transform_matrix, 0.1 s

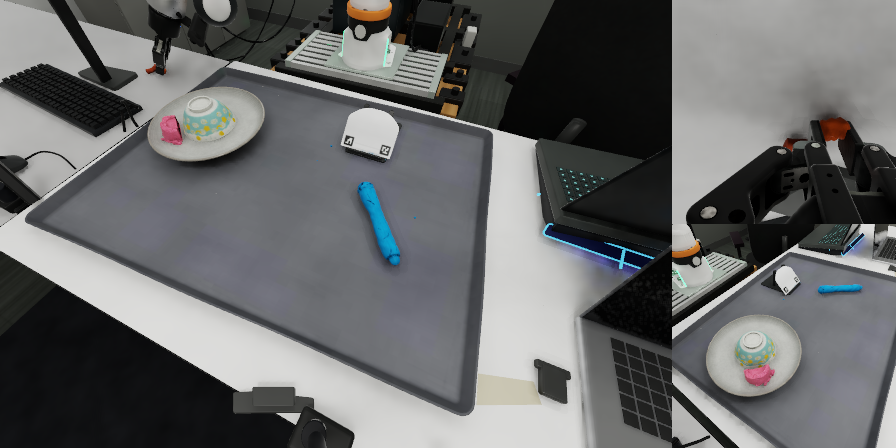R 346 -533 2, 28 -42 -86, 84 55 1, 19. Camera 900 303 421, -51 -22 -83, -42 91 2
matrix: -0.468 0.837 0.284 0.346 0.723 0.548 -0.420 -0.533 -0.507 0.009 -0.862 0.002; gripper: 0.019

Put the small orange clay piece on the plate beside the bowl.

matrix: -0.506 0.809 0.298 0.345 0.698 0.587 -0.409 -0.522 -0.506 0.001 -0.863 0.029; gripper: 0.000
